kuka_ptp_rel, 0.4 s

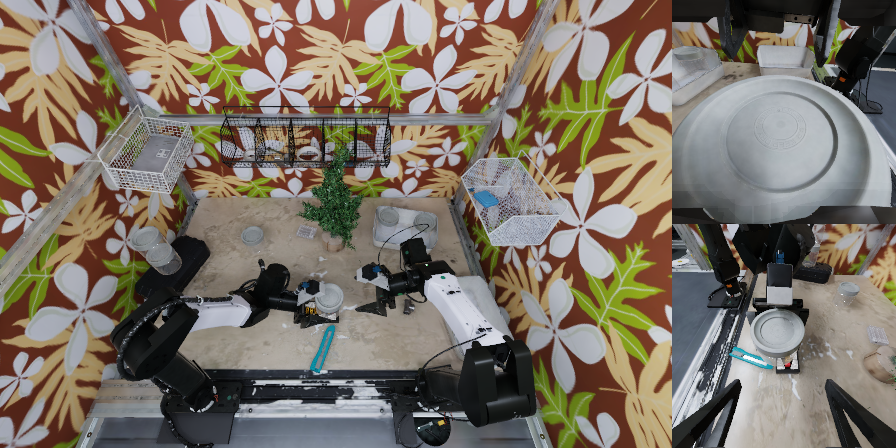R joints 9 73 51 -48 -58 -69, 223 -122 183, 3 87 -50, 100 -2 2, 88. L joints -39 93 35 26 46 21, 215 -28 109, 0 -93 -37, -100 -1 3, 75. Camera -119 -57 906, 63 0 -78, -1 -100 0

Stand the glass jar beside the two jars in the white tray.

R: PTP_REL {A1 0.25, A2 -0.61, A3 -0.47, A4 1.02, A5 0.25, A6 1.17}
R: GRIP(88.8)
L: PTP_REL {A1 -0.03, A2 -0.06, A3 -0.01, A4 -0.02, A5 -0.03, A6 -0.02}
L: GRIP(60.2)
